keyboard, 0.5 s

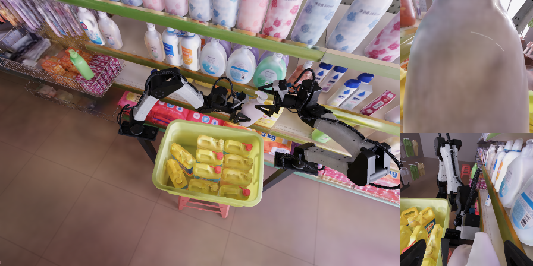R 257 661 518, -95 13 28, 27 -7 96, 93. L 245 800 523, 95 14 -27, -25 -14 -96, 68. Camera 1077, 0 89 46, 100 0 0

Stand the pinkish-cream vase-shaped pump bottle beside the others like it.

R> d1 f2 s1 k1 L> d1 r8 l2 x40
